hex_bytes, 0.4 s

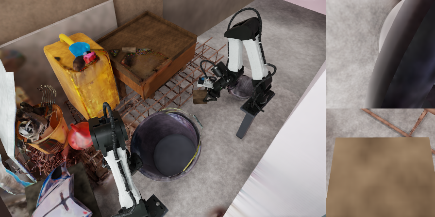R 249 975 876, -54 84 7, 14 1 99, 71. L -114 987 445, 35 86 38, 73 -50 47, 22. Camera 1188, 0 78 62, 100 0 0

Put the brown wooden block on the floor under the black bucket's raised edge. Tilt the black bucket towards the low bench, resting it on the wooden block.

77C5F792F97382B62C76F80C75980274380F7EBFFF
